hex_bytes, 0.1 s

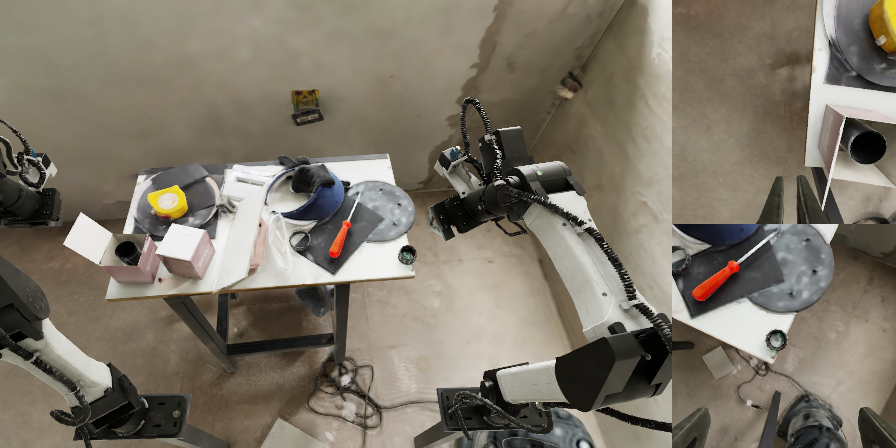R 235 624 451, -26 88 41, 87 2 50, 94. L -579 669 461, -5 96 27, 99 2 11, 9. Camera 863, 1 83 56, 100 -1 0

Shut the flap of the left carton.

8187C784B82A7FF7C601D7B08298428037D4799EAD
